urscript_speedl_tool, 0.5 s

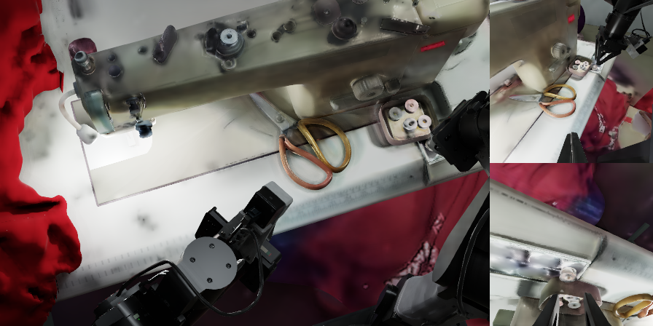R 295 942 318, -19 97 16, -72 -3 -69, 26. L 38 826 183, 62 42 66, 73 0 -69, 0. Camera 989, 0 96 29, 100 0 0

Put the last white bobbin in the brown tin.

speedl(in_tool([0.007, -0.001, 0.015, 0.01, 0.00, 0.00]), a=5) # right
rq_move(184) # right
speedl(in_tool([0.000, 0.000, 0.000, 0.00, 0.00, 0.00]), a=5) # left
rq_move(255) # left
